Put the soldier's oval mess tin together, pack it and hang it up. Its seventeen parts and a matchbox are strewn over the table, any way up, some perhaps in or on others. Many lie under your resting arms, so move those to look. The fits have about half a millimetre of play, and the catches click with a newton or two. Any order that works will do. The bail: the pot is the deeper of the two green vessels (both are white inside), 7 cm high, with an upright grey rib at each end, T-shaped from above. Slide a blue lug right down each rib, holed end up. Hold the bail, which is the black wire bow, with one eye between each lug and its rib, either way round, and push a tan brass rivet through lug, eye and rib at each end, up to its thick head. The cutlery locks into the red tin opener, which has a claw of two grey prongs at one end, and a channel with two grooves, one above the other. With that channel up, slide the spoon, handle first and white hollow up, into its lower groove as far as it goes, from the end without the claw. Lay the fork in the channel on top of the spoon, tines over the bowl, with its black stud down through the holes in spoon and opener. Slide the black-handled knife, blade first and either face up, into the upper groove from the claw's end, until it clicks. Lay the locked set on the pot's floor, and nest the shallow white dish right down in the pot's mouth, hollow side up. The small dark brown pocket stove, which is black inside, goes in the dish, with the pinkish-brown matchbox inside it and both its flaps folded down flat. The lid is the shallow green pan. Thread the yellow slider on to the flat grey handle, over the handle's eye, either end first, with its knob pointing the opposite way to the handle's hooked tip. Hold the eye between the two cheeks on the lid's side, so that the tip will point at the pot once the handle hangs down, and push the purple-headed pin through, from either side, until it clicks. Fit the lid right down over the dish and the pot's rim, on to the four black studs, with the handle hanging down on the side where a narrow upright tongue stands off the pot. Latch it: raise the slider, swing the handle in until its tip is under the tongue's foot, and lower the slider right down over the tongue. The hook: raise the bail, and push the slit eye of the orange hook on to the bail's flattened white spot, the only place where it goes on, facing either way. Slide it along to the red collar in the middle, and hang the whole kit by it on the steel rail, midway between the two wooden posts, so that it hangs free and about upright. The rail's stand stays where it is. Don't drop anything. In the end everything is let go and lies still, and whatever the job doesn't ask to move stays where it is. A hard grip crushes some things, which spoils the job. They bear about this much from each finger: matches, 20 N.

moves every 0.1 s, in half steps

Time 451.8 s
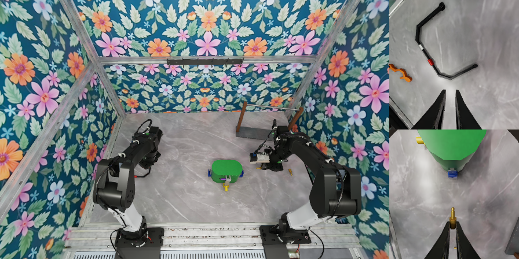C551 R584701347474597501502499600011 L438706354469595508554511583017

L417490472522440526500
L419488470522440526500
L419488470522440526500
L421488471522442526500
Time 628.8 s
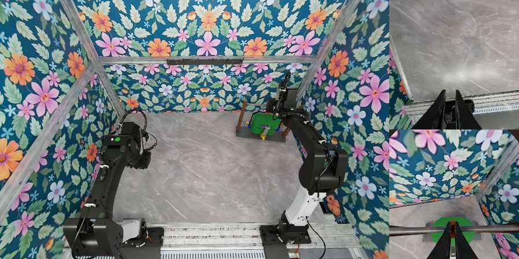C551 R604659420516550585598498482008 L444675340504597525599500484018

R492520492
R492520492
R494520491
R494520493
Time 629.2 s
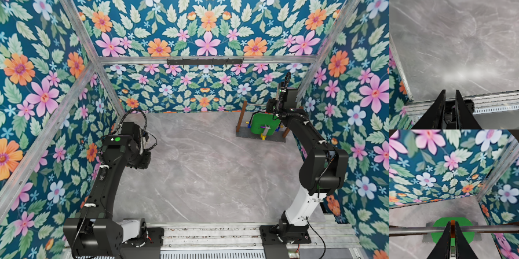C551 R604659420516550585598498482008 L444675340504597525599500484018

R492520494
R495518495
R494518499
R496518501
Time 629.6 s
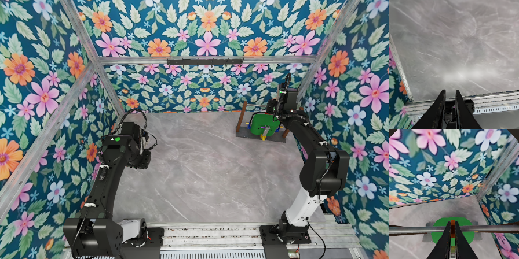C551 R604659419516549586598498482008 L444675340504597525599500484018

R496516501
R498514500
R498514500
R498514500
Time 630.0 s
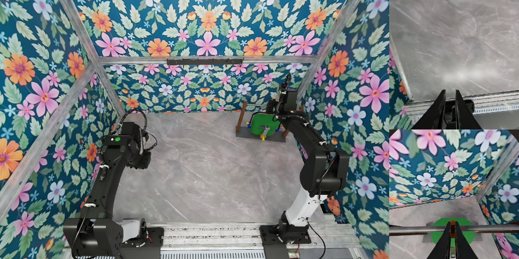C551 R604659419516548586598499482008 L444675340504597525599500484018

R500514500
R500514500
R500514500
R498514500
R498512500
R500514498
R500514498
R499516496
R499516496
R501518494
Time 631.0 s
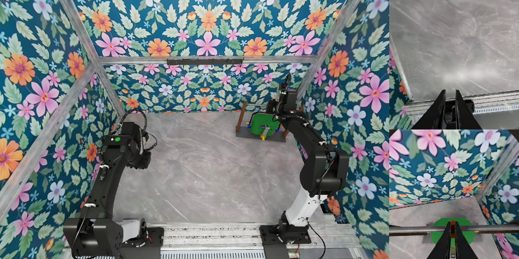C551 R604659419516547587598499482008 L444675340504597525599500484018

R500518492
R500520492494500499494
R498520490492500500494
R500520490492500500494
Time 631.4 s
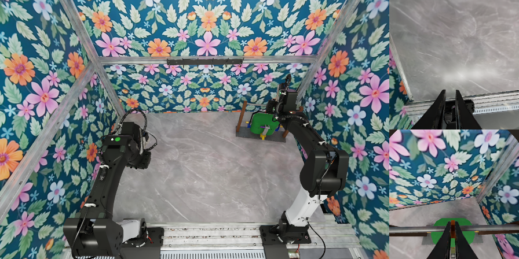C551 R604659420516546587598499482008 L444675340504597525599500484018

R500520490492500500494
R502520489492500500494
R500518490492500500494
R500518490492500500494
R500518492492500500494
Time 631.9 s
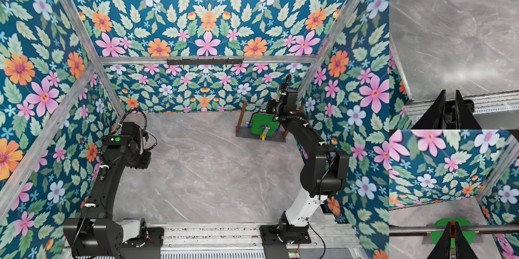C551 R604659419516546587598499482008 L444675340504597525599500484018

R500518492492500500494
R501518494492500500494
R501516494492500500494
R501516496494500499494
R501516496
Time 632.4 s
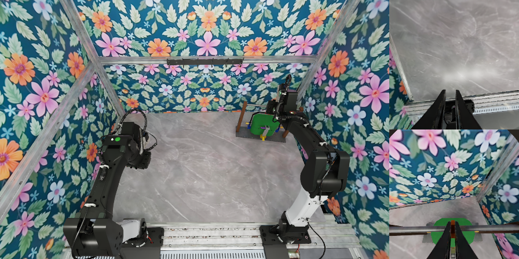C551 R604659419516547587598499483008 L444675340504597525599500484018

R501516498
R501514498
R500514498496500501523
R500514498496500501523
R500514498496500501518
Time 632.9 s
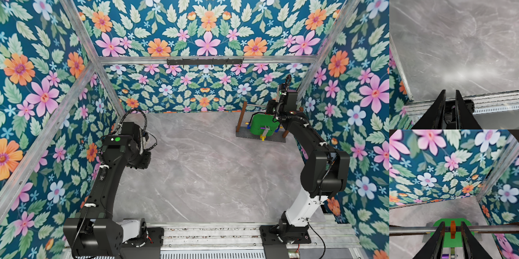C551 R604659419516547587598499483029 L444675340504597525599500484018

R500514498
R500510500
R500508500
R500508500
R500508500
R500508500
R498508500
R498506500
R500506500
R500506500
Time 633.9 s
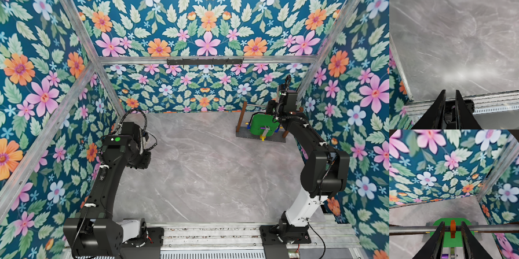C551 R604660418516548586598498483030 L444675340504597525599500484018

R500506500
R498504500
hold
hold
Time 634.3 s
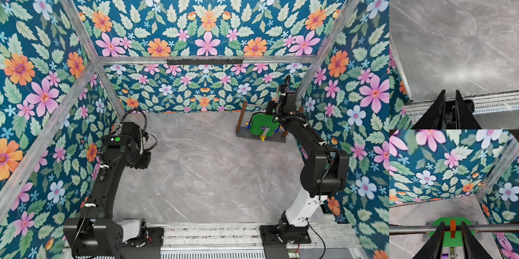C551 R604661418516549586598498483030 L444675340504597525599500484018

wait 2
R497486480
R493476461
R490462439
R487448419
R482424406
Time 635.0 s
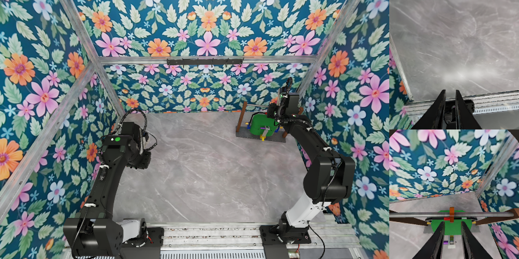C551 R603659411515551585599498483030 L444675340504597525599500484018

R479408394
R480406388
R483412383
R491448416
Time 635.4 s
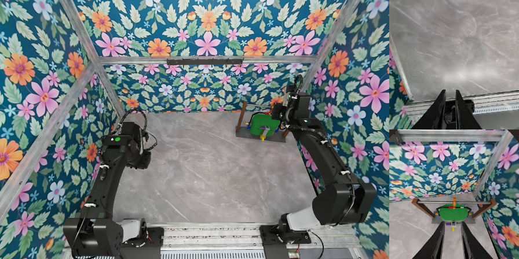C551 R599643395514547587599499485030 L444675340504597525599500484018

R498482449496506499500
R505506476494506499500
R505512486494504499500
R504504491
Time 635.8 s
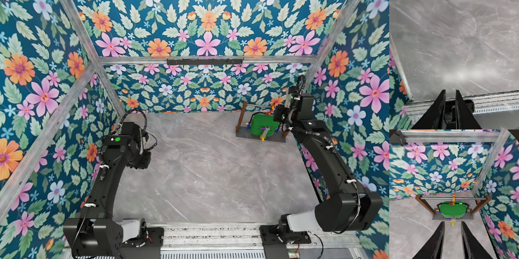C551 R599642391515549586599498484030 L444675340504597525599500484018

R503502493
R503498495
R501496496
R499494496
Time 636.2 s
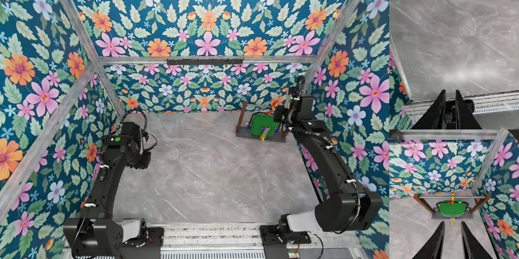C551 R599643391516550585599498483030 L444675340504597525599500484018

R500494498
R500494498
R500492498
R500492498
R500494498
R500494498
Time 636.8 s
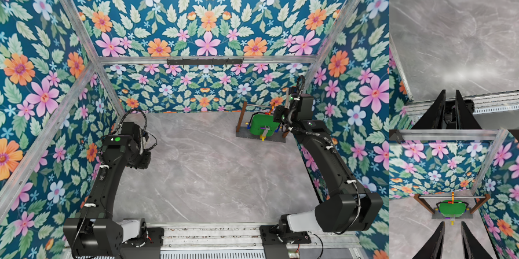C551 R599643391516549585598498483030 L444675340504597525599500484018

hold
hold
hold
hold
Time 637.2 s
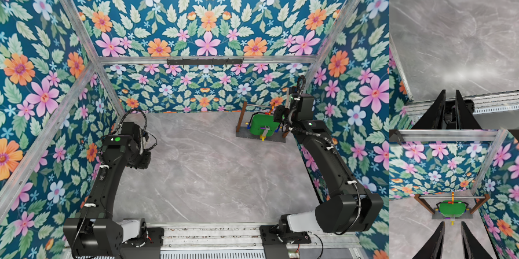C551 R599642391516549586598498483030 L444675340504597525599500484018

hold
hold
hold
hold
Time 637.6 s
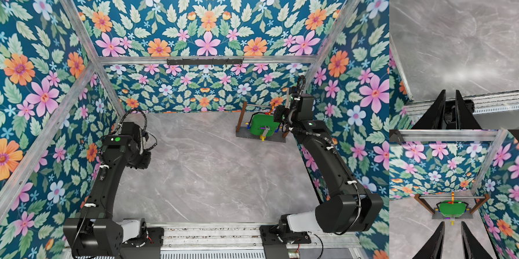C551 R599642391516549586598498483030 L444675340504597525599500484018

hold
hold
hold
hold
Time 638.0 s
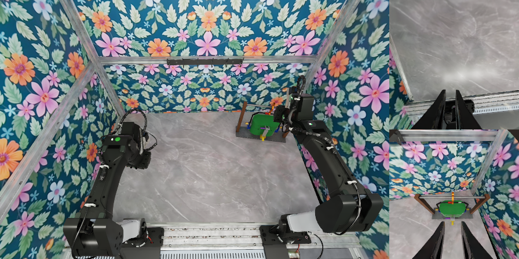C551 R599642391516549586598498483030 L444675340504597525599500484018

done
